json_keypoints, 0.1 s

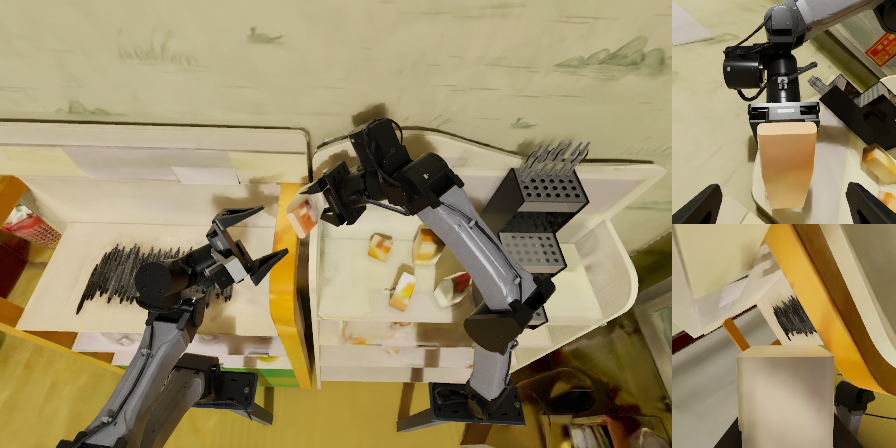R 296 84 360, 17 76 -62, -51 -48 -72, 47. L 210 152 380, 39 -88 27, -50 -45 -74, 88. Camera -106 34 910, 54 0 -84, 5 -100 2
{"right": {"points": [275.4, -7.9, 435.0, 312.4, 99.5, 384.0, 278.8, 67.8, 336.2]}, "left": {"points": [164.1, 258.2, 347.5, 183.2, 128.2, 340.0, 237.6, 176.4, 419.7]}}

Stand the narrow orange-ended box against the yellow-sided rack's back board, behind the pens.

{"right": {"points": [272.7, -9.3, 441.2, 299.1, 89.1, 377.0, 288.4, 79.3, 361.1]}, "left": {"points": [162.8, 257.7, 352.1, 183.2, 128.1, 345.6, 235.1, 176.6, 425.9]}}
